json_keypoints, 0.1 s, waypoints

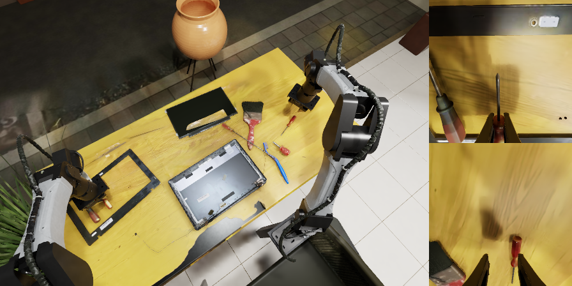R 349 -557 60, 11 -7 -99, -93 -35 -8, 34. L 443 228 27, -3 0 -100, 20 -98 0, 12. Camera 117 -23 792, 34 -22 -91, -54 -84 0
{"right": {"points": [335.8, -548.8, 179.0, 374.0, -547.2, 62.2, 323.7, -566.1, 57.9]}, "left": {"points": [446.1, 227.8, 146.7, 446.1, 211.9, 26.6, 439.7, 243.5, 26.8]}}

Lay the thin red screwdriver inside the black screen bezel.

{"right": {"points": [332.5, -548.3, 160.3, 363.6, -545.2, 41.3, 312.4, -563.0, 39.8]}, "left": {"points": [444.3, 227.0, 147.8, 443.5, 217.4, 27.8, 439.6, 237.0, 27.9]}}
